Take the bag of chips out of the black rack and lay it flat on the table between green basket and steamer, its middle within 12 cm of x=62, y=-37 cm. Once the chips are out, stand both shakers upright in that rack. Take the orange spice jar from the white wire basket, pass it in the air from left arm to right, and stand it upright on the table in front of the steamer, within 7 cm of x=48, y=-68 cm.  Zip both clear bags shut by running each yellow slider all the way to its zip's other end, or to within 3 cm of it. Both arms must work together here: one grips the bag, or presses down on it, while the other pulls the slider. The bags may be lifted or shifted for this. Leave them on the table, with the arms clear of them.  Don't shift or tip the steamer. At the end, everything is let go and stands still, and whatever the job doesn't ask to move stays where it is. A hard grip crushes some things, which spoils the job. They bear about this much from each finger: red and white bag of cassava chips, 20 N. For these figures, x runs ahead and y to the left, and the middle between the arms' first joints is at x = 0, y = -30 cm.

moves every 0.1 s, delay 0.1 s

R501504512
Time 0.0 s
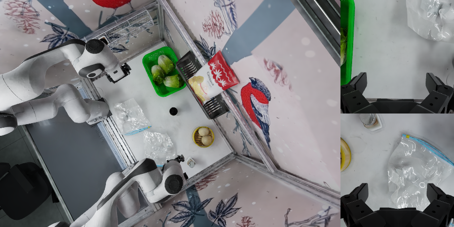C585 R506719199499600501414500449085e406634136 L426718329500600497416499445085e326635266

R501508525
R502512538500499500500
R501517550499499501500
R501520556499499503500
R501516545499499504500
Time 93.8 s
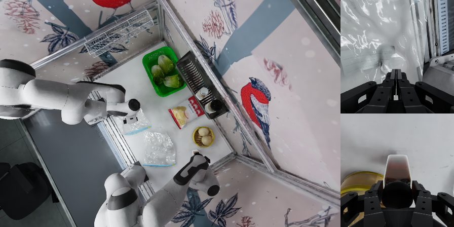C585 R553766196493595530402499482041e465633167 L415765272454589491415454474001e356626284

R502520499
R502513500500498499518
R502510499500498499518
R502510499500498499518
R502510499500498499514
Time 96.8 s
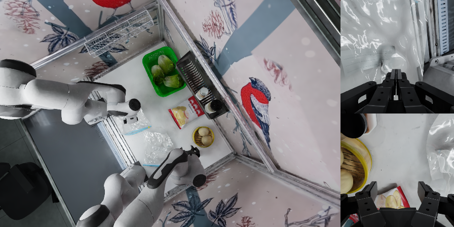C585 R528749216492595531402497482059e444627154 L415765272454588491415453474001e357626284

R455489513495509503500
R454490511493512505500
R452491510492515507500
R449491511491516509500
R451492508490518509500
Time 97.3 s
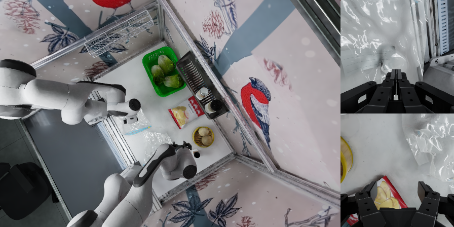C585 R515746225489596527401489497059e437627151 L415765272454588491415453474001e357626284

R453494505489519510500
R455495502488520510500
R457497499488521510500
R458497498487522510500 L495510497
R459498497487523511500 L490519494
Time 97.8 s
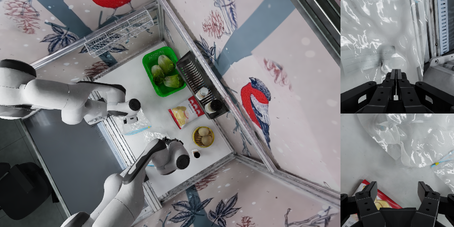C585 R500745230480596521406476523059e432627151 L415765272454588491415453474001e358626284

R460497497487523511500 L484532491
R461497498488523511500 L478543487
R470496498491518508500 L481537486
R470495500492518508500 L485536486
R467495501491520509500 L490534487
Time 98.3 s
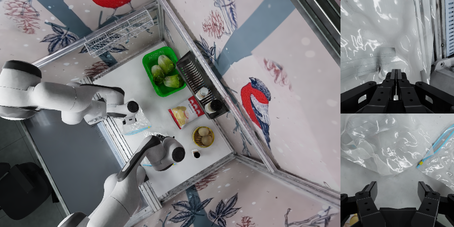C585 R489745232472595514418469547059e431627151 L409775271454589492415454474001e364627283

R463494503490523511500 L495530489
R460494504489524512500 L496528491
R460494505489524512500 L497523492
R460494504489525512500 L498519492
R470494501492518508500 L499513491
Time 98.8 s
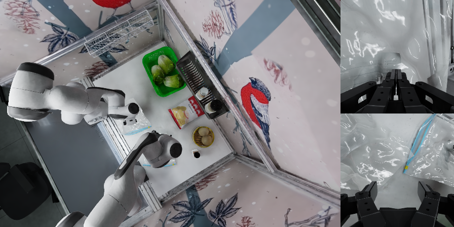C585 R477745235462591513439464571059e430627152 L408784271454588492415453474001e373628282

R472495500492517508500 L500510491
R473495500492516507500 L501509491
R473495499492516507500 L501509491
R477496498494511505500 L501508491
R479497497494510504500 L501508491
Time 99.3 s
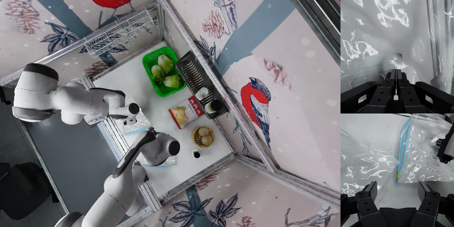C585 R471744238456588514456465583059e429627152 L408786271454588492415453474001e377629281

R480497496494509504500 L501508491
R480497495494509504500 L501507491
R480498495494509504500 L501507491
R480498495494509504500 L501507491
R480498494494509504500 L501508491
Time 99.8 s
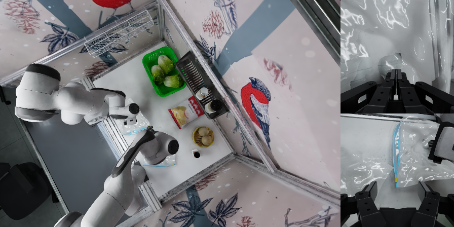C585 R467744239452587515465466587059e429627153 L408787271454588492415453474001e378629281

R482499494495508503500 L501507491
R485499493496506502500 L501506491
R487499492496504501500 L501505491
R489499491497503500500 L502505491
R489499491497503500500 L501505491
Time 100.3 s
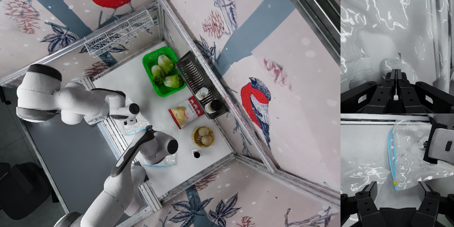C585 R465744240451586516470467589059e428627152 L408788270454588492415453474001e379629281

R489499491497503500500 L501504493
R490499491497503500500 L500504495
R491499492498502500500 L500504498
R494498493 L500504499
R498498495 L500504499
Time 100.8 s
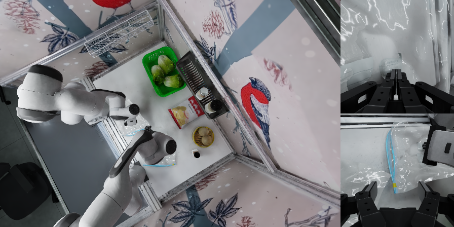C585 R462744238451586515472469591059e427627151 L408788269454588491415454474001e380630281

R501498497 L500504499
R502499499 L500504499
R502501500 L500504499
R502502501 L500504499
R501502501 L500504499
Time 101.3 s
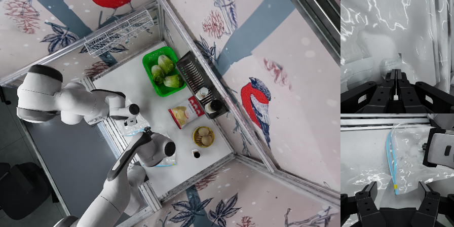C585 R462743237451586516473468591059e426627149 L408788269454588491415453474001e380630281

R501502501 L500504499
R501502501 L500504499
R501502501 L500504499
R502502501 L500504499
R502502501 L500504499
R501515503503499499493 L500504499
R501527505508499497493 L500504499
R501540508514499496482 L500504499
R498549508517500496488 L500504499
R498551506517500496489 L500504500
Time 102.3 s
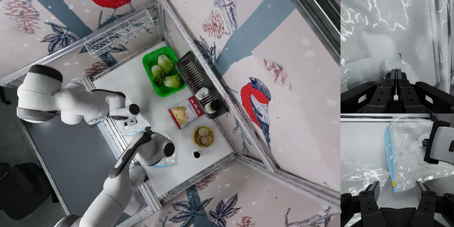C585 R462751240453585523471461587042e429627152 L408788269454588491415453474001e380630281

R499539503513500497500 L500503499
R500533504512500497488 L500503500
R502526506511500497488 L500504500
R503523507511500497488 L500503500
R503521505509500497500 L500503500
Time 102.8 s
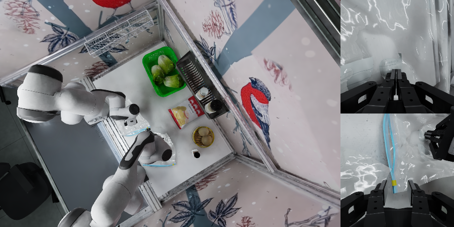C585 R461764241455582535470449581029e436627159 L408788269454588491415453474001e380630281

R503519503508501497500 L500504500
R503516502506501497500 L500504500
R503514502506501497500 L500504500
R503512502505501497500 L500503500
R503511502506501497500 L500503500
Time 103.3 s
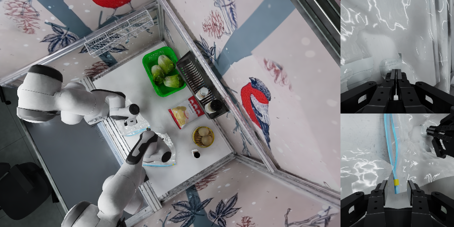C585 R461769242456580541470444577029e440627164 L408788269454588491415453474001e380630281

R503511502505501497500 L500503500
R503509502504500497500 L500503500
R504506501503500497500 L500503500
R504504502503501497500 L500504500
R504502503503501497500 L500503500
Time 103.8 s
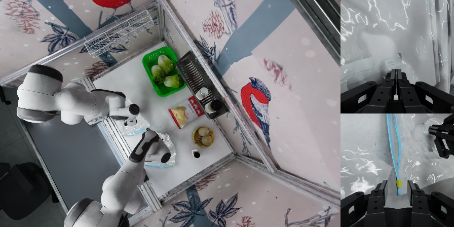C585 R460772242456579542469442576029e441627166 L408788269454588491415453474001e380630281

R504501503502501498500 L500503500
R504501502502501498500 L500503500
R504501501 L500503500
R503501501 L500503500
L500503500
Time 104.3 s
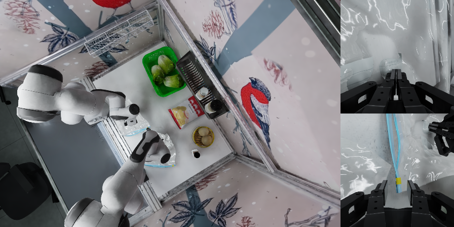C585 R461772242458579544469441575029e442627166 L408788269454588491415453474001e380630281

L500503500
L500503500
L500504500
L500504500
L500503500
R495506505 L500503500
R491512510 L500503500
R488518512 L500503500
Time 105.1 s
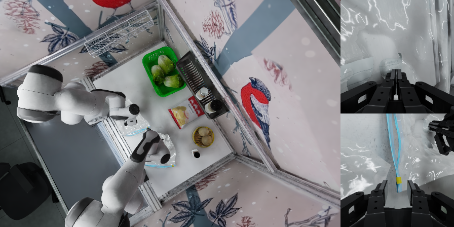C585 R461773243459579546469441575029e443628168 L408788269454588491415453474001e380630281

R487522514 L500503500
R490520512 L500503500
R493516510 L500503500
R496510507 L500503500
R498504505 L500503500
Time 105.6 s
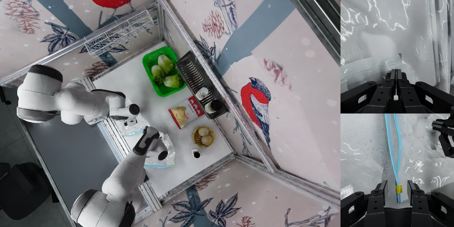C585 R457779246458579545469441575029e446629174 L408788269454588491415453474001e380630281

R499501503 L500503500
R499501502 L500503500
R499501502 L500503500
R499501502 L500503500
R499501502500500500470 L500503500
R499501502500500500470 L500503500
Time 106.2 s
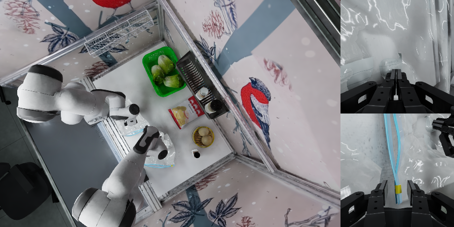C585 R457779247458579544469442575029e446630176 L408788269454588491415453474001e380630281

R500500501500500500471 L500504500
R501500500500500500486 L500503500
R502499500500500500489 L499504500
R502499500500500500489 L499504500
R502499500500500500489 L499504500
L499504500
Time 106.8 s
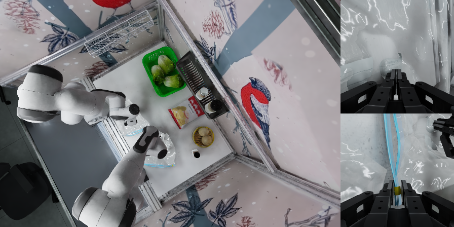C585 R457779247458580544468442575011e446630176 L408788269454588491415453474001e380630281

L499504500
L499504500
L499504500
L499490500
L499477500
R502499511501500502490 L500462500
R501499522501500503490 L499448501
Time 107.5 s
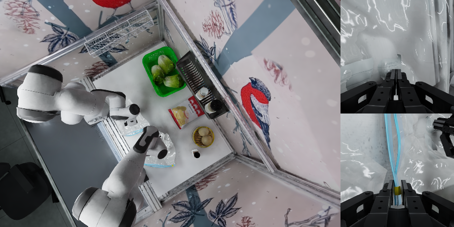C585 R458779247459579545468441575011e447630177 L408787268453588490416452474001e377629281

R499500524501500504490 L500448504
R497502533500499506490 L502450514501500495499
R495504539500499507490 L504456524502499494499
R494505535500499507490 L502465528503499494499
R494506536500499507490 L505476539502498494499
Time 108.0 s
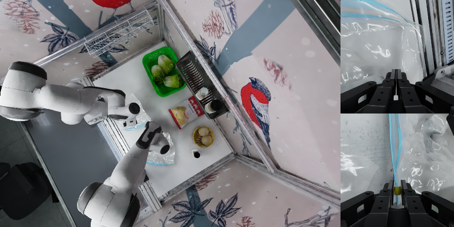C585 R459778260456576548472437573010e450632182 L412773268455589488415454476001e365627283

R494507535500499507490 L507484547502499493499
R494507535501499507490 L509489553501500493499
R494508536502500508490 L512492556500500492499
R493508536503501508490 L515493556500500491499
R494509537503502509490 L517493555500500491499
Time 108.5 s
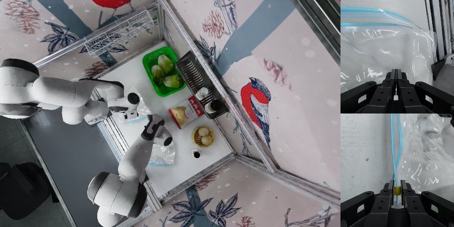C585 R460780273451571551476433570009e456637190 L418772282463592486412460476001e361626285

R494507529502502507490 L512492543501501493499
R494507530503503507490 L512493543501501494499
R494506532504503507491 L514495545501501494499
R494506536505504508491 L517496550501501493499
R494505529504503507491 L512497543501501495499
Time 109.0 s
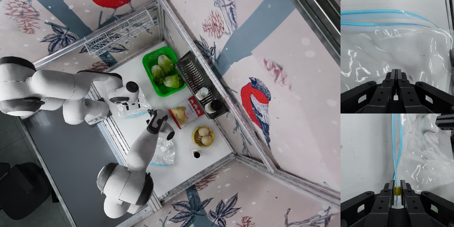C585 R460782284447564555483428568009e461643197 L425771295473595484408469476001e361626287

R495506530505502507491 L512499545501501496499
R495506532505502507491 L513500546501501496499
R495506536506503507491 L516501551500501495499
R494505528505502505491 L511500542501501496499
R494505527505502505491 L510500541500500497499
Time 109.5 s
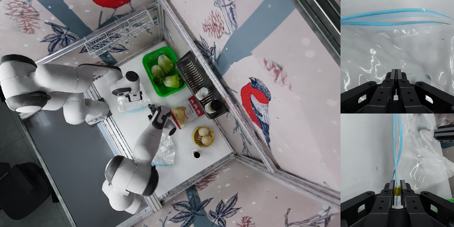C585 R460783294444557560491424564008e465648202 L432771309480597483406477477001e365627290

R493504524505501504492 L510499537500500497499
R494503523505501504492 L510499535500500496499
R494502519504501503492 L508498530500500497499
R494501516504501503492 L506498525499500497499
R493500512503500502492 L505498521
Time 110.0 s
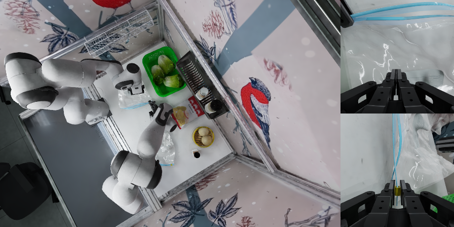C585 R460785301443553563496422562008e468653206 L437772319484597483404481478001e370628292

R493499510503500502492 L504497519499499498499
R493498509503500501492 L503497518
R492498508503500501492 L502497517499499498499
R492498507 L501496514
R492498505 L500496514
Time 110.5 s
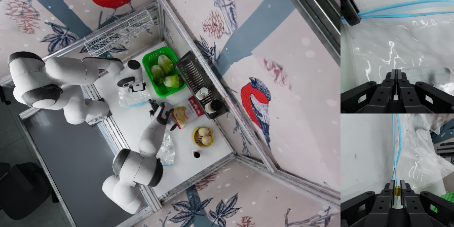C585 R461786303442551564497421561008e469655207 L439772323486598483404483478001e373628294

R492497504 L500496514499499498499
R492497503 L501496514
R492497503 L500496512
R492498502 L498496510
R494498501 L497496508
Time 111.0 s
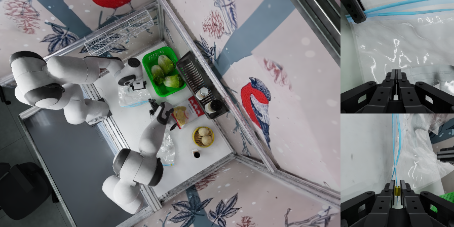C585 R460785304442550564497420560008e469655207 L440773326487598482404484478001e374629294

R496499500 L497495507
R498499499 L497495507
L497495507
L497495506
L497496503
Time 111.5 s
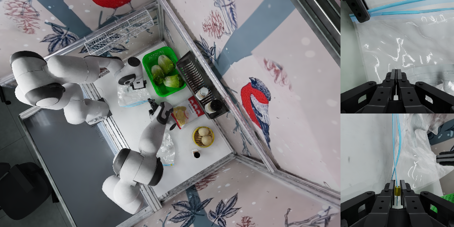C585 R459785305442549565498419559008e469655207 L440772328488598482404484478001e375629295

L497496500
L498496498
L499496497
L499496497
L499496498
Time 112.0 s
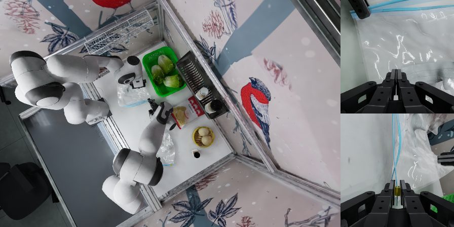C585 R458785305442549564498420559008e469655208 L440772328488598482404484477001e374629295

L499497498
L500497498
L500497498
L499498498
L499499498
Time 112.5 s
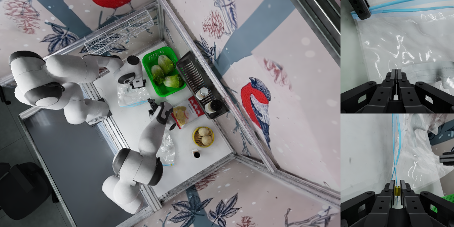C585 R458786304442550564497420559008e469655208 L440771328488598481404484477001e374629295

L499500498
L498501499
L498502499
L498502499
hold
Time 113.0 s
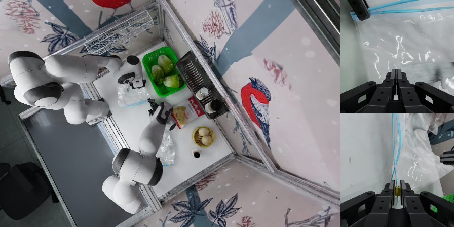C585 R459785304442550564497420559008e469655207 L439771328488597481404484478001e373629295

hold
hold
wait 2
L500509502
L497518503501499500499
L497525502
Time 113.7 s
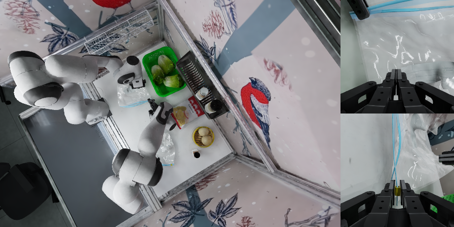C585 R459785304442550564497420559008e469655207 L439772328489598482404485477001e374629295

L497531502
L499531503
L501530504
L503527504
L504525503
